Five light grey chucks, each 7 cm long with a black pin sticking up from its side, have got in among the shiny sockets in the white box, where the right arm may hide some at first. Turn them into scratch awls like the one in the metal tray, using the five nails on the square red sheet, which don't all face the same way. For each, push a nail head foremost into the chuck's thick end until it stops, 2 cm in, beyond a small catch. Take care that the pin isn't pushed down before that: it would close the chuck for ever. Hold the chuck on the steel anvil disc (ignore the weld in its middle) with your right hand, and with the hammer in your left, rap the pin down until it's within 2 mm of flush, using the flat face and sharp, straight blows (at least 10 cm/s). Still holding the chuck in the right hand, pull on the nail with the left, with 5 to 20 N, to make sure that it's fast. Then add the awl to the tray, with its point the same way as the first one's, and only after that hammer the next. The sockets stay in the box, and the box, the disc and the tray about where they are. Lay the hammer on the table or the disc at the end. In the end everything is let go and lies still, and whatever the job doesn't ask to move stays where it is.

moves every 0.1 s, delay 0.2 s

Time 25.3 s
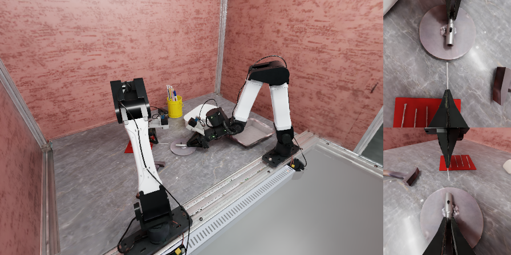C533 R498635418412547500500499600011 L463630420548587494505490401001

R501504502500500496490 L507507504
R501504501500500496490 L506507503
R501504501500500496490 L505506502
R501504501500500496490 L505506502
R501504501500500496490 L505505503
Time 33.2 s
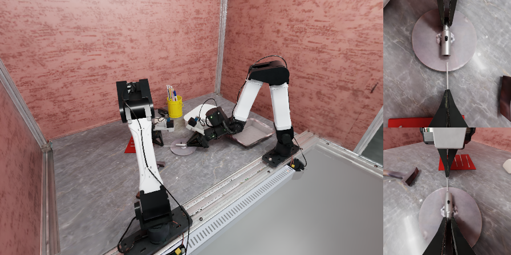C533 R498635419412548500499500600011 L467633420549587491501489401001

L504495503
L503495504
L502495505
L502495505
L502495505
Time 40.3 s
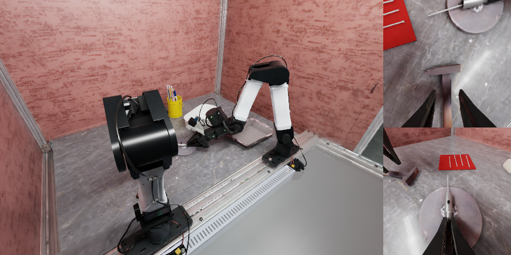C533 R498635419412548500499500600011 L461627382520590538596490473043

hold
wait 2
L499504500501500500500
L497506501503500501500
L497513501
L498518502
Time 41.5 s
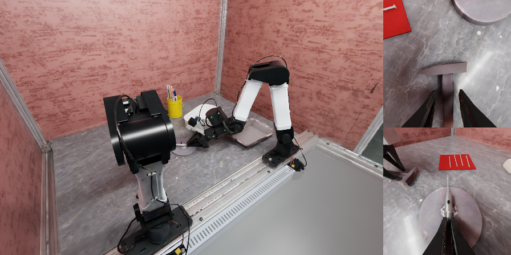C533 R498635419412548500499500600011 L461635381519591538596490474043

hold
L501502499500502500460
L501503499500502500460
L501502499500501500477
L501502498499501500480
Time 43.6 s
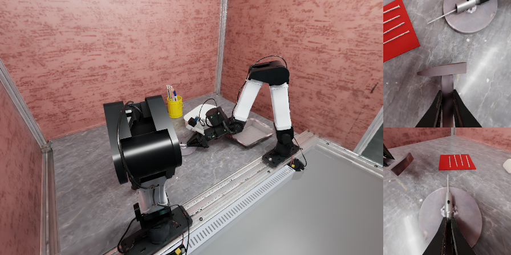C533 R498635419412548500499500600011 L462623384515589542590506457021

L504467543529534531490
L506464545532535531490
L509458547536537529490
L514453548540539526490
L518449547545542521490
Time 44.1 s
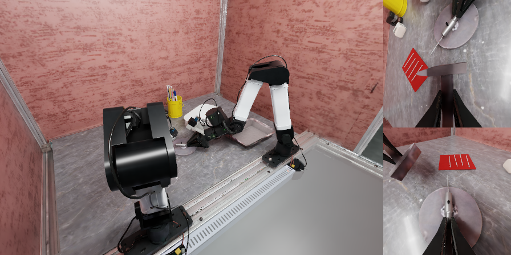C533 R498635419412548500499500600011 L467620393509581558558543431021

L519448545548544516490
L517452539548544513490
L518451535549544512490
L520451532550545511490
L520452528550545511490
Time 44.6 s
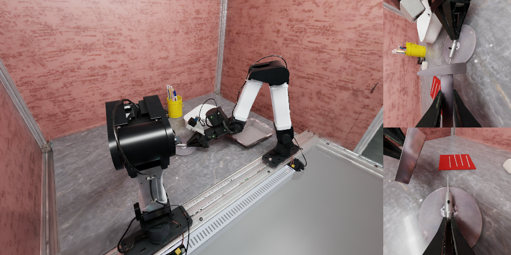C533 R498635419412548500499500600011 L471616402531557576518575436021

L517455527549543511490
L512454529549541512490
L511460532542532511490
L511469531534525510490
L515480529523515507490
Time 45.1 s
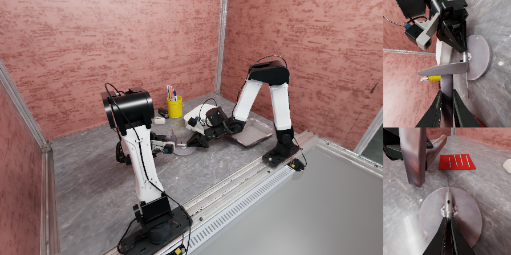C533 R498635419412548500499500600011 L474614410562527574494595471021

L519488528514509504490
L520491522509507502490
L516491518505505500490
L507488514505502500490
L502486511505501500490
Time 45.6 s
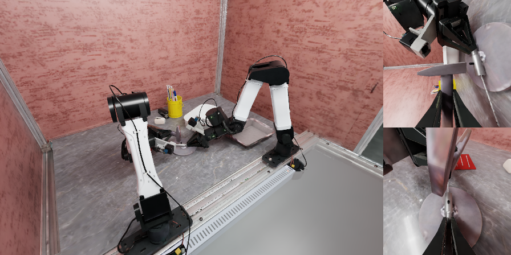C533 R498635419412548500499500600011 L480616417571520568487598484021

L500485509505500501490
L500485509505500501490
L500485509505500501490
L501485508505501501490
L501486507505501501490
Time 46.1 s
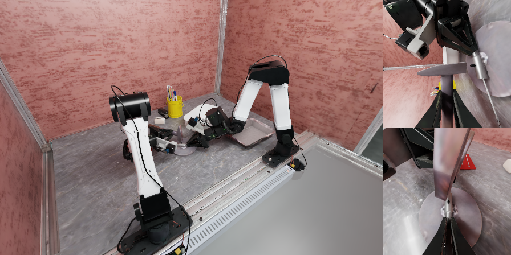C533 R498635419412548500499500600011 L480616418571520568487598485021

L501490504503501500490
L501493502
L500495501
L500497500
L500497500
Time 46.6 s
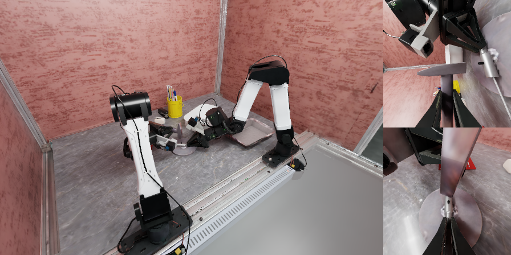C533 R498635419412548500499500600011 L480614420571518568487598488021

L501498499
L501498499
L500498499
L501498499
L501498499
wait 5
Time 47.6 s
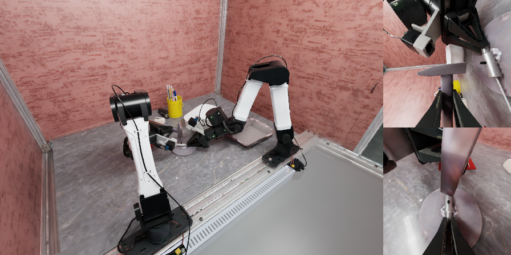C533 R498635419412548500499500600011 L480613420571517568487598489021

L500501499
L501500498
L501500497
L502500496
L502501496
L501502496
L501529497
L501556497
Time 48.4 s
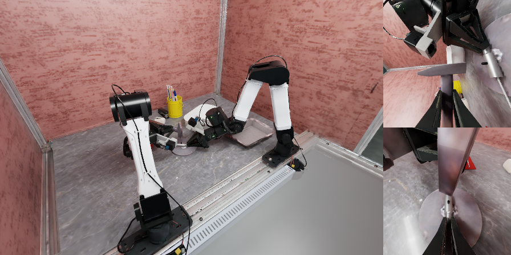C533 R498635419412548500499500600011 L480612420571517568487599489021

L501555497
L501540497497499499490
L500486499
L499461499
L499463499
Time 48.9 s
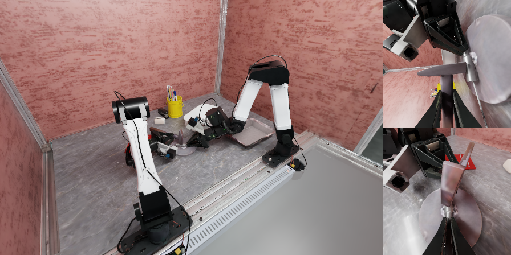C533 R498635419412548500499500600011 L481622419572516567487599491021

L498476500
L499507499494498499490
L499523499490498497490
L499521499492498498490
L499519500493498498490
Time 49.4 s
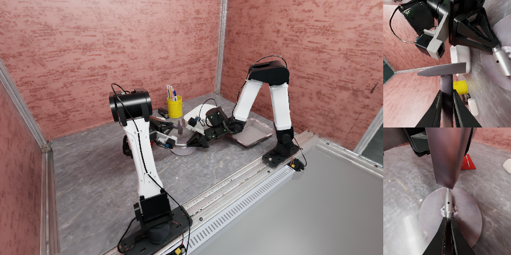C533 R498635419412548500499500600011 L481608419572515568485599495021

L499517500495498498490
L499512500496498499490
L499506500
hold
L500497501
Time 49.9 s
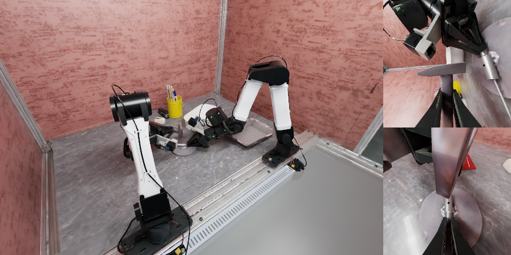C533 R498635419412548500499500600011 L481613419571518568487598488021

L500497500
L500497500
L500497500
L500497500
L500497500
L500497500
L500497500
L500497500
L500497500
L500497500
L500497500
L500497500
L500497500
L500497500
L496499494499500499490
L492500487497500498490
L483505478489492497490
L475511472482484497490
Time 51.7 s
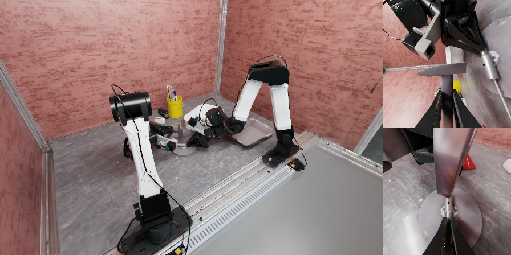C533 R498635419412548500499500600011 L480613418571518568487598488021

L474519468471472497490
R499499500 L475528469463463498490
R500496500 L478535466457458497490
R500494500 L478541463453456496490
R500492500 L480541460453455495490
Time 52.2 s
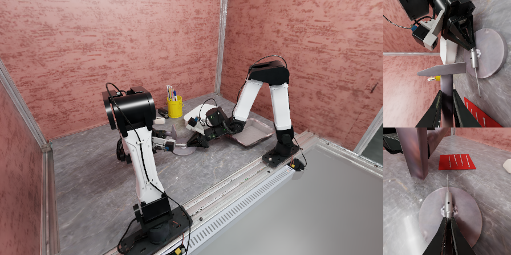C533 R498635419412548500499500600011 L473611408547536581495593462021

R500490500 L481540456453455494490
R499491500 L484536455455456491490
R498491500 L486532456458457487490
R497491500 L488527461463458480490
R497491500 L489519466468459475490
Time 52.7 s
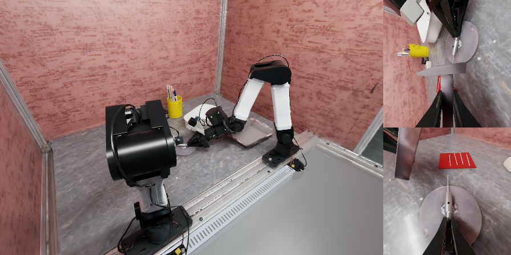C533 R499635419413550499499500600011 L472616398514569571525567430021

R497491500 L491517466471458470490
R496491500 L493516466473458468490
R495491500501500503490 L493516467474457467490
R495491501501500503490 L492515469474457467490
R496493501501500503490 L491516476478461470490
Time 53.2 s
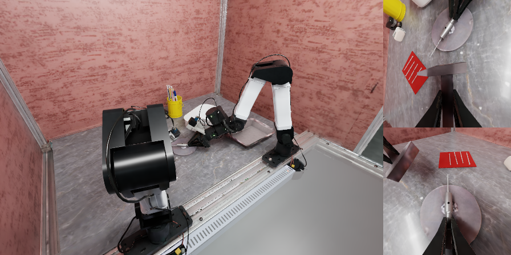C533 R499635419414552499500501600011 L467620389511585551572528437021

R496493502501500503490 L493518482483465473490
R496493501501500503490 L495523490489475480490
R496493501501500503490 L497527496493484487490
R496493501501500503490 L501529497495491492490
R496493501501500503490 L503531495495495494490
